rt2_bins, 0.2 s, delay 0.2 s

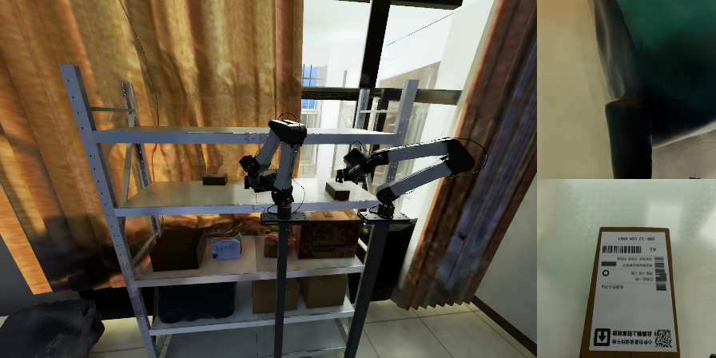R 198 -118 125, 81 7 -59, 8 -100 -1, 91. L 285 367 50, 74 -2 -67, -1 -100 1, 64. Camera -731 337 449, 94 -4 -33, -4 -100 1

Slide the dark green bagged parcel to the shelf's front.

0 128 128 128 128 128 128 0 128 128 127 128 128 128 82
